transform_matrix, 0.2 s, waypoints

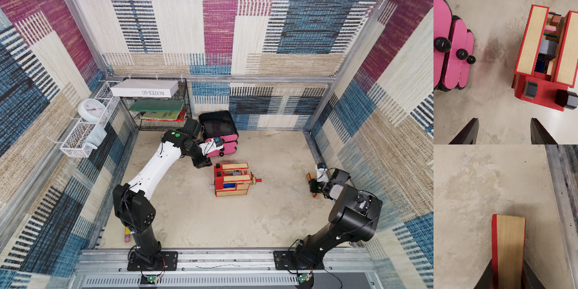R 347 -476 19, 63 -3 -78, -6 -100 -1, 26. L 365 79 222, 23 -47 -85, -94 -32 -8, 53. Camera -105 47 911, 63 -1 -78, -1 -100 1
right matrix: 0.776 -0.065 0.627 0.347 -0.057 -0.998 -0.033 -0.476 0.628 -0.010 -0.778 0.019; gripper: 0.026
left matrix: 0.234 -0.944 0.232 0.365 -0.823 -0.319 -0.470 0.079 0.518 -0.081 -0.852 0.222; gripper: 0.053

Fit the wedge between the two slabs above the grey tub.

right matrix: 0.779 -0.053 0.624 0.370 -0.051 -0.998 -0.021 -0.442 0.625 -0.016 -0.781 0.058; gripper: 0.000
left matrix: -0.187 -0.974 0.125 0.354 -0.731 0.053 -0.681 0.028 0.657 -0.218 -0.722 0.264
